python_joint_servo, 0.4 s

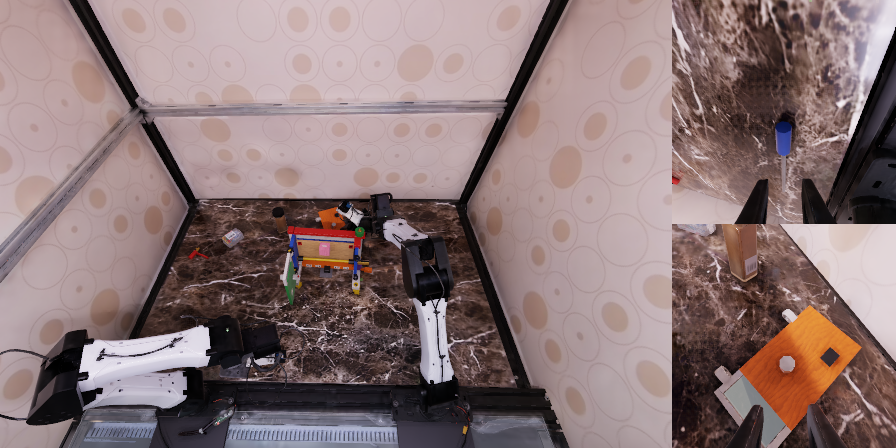R joints 12 133 99 -11 -37 -42, 548 -85 79, 43 70 -57, 89 -43 15, 31. L joints -69 67 40 -69 -19 22, 101 195 77, 26 21 -94, -97 4 -25, 26. Camera -121 -72 885, 64 2 -77, 2 -100 -1
right.servo_j([0.214, 2.320, 1.723, -0.191, -0.638, -0.725])
right.gripper.move(0.031)
left.servo_j([-1.202, 1.166, 0.698, -1.204, -0.329, 0.385])
left.gripper.move(0.026)

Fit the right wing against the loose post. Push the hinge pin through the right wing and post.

right.servo_j([0.252, 2.440, 1.852, -0.175, -0.614, -0.695])
right.gripper.move(0.030)
left.servo_j([-1.103, 1.213, 0.579, -1.011, -0.332, 0.482])
left.gripper.move(0.034)
